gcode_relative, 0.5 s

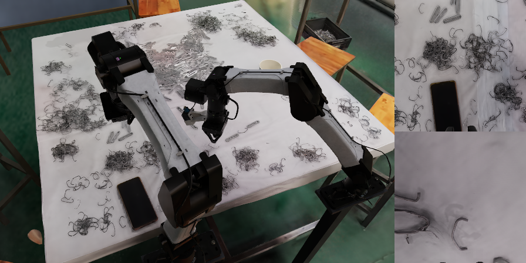R 331 45 46, -4 1 -100, 74 -67 -4, 24. L 272 316 315, 47 -2 -88, -3 -100 1, 12. Camera -293 356 847, 62 -25 -74, -36 -93 0

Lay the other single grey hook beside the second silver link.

T1 G91 G1 X-0.8 Y0.1 Z-0.5 A0.1 B-0.2 C-0.1 S23.3
T2 G91 G1 X0.0 Y0.0 Z0.0 A0.0 B0.0 C0.0 S13.3
